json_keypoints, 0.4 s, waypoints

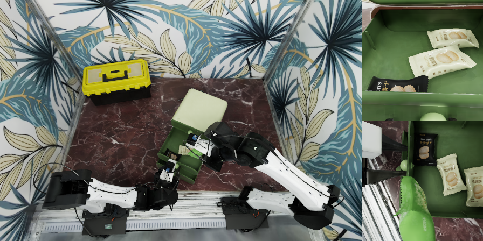R 140 -106 260, 21 43 -88, 90 -43 0, 10. L 149 8 113, 85 -38 -35, -42 -91 -2, 44. Camera -111 -10 962, 50 -2 -86, -3 -100 1
{"right": {"points": [115.7, -158.4, 364.9, 127.0, -100.1, 259.6, 153.7, -112.6, 259.7]}, "left": {"points": [47.0, 53.9, 154.7, 136.2, -21.1, 112.0, 162.7, 36.6, 113.3]}}

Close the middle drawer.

{"right": {"points": [104.3, -195.1, 391.9, 128.4, -118.4, 301.8, 152.1, -130.4, 301.9]}, "left": {"points": [90.1, 28.1, 156.9, 175.5, -51.4, 114.5, 204.5, 4.9, 114.5]}}
